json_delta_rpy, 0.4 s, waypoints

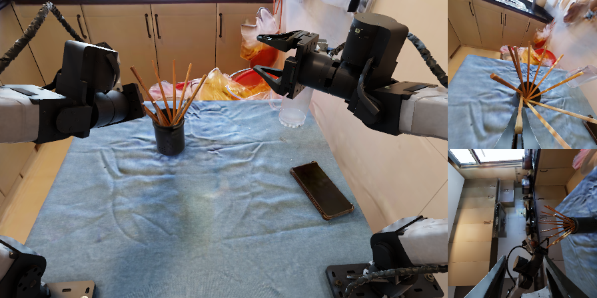R 308 -97 312, 65 76 -2, -2 0 -100, 56. L 338 158 188, 85 -22 -48, -7 -95 31, 6. Camera -195 26 544, 73 -9 -68, -8 -100 4

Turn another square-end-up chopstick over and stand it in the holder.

{"right": {"position": {"x": 0.0, "y": 0.0, "z": 0.2}, "rotation": {"roll": 0.0, "pitch": 0.1, "yaw": 0.0}}, "left": {"position": {"x": -45.0, "y": 17.5, "z": 91.3}, "rotation": {"roll": -2.7, "pitch": 0.3, "yaw": 0.5}, "grip": 0.00}}
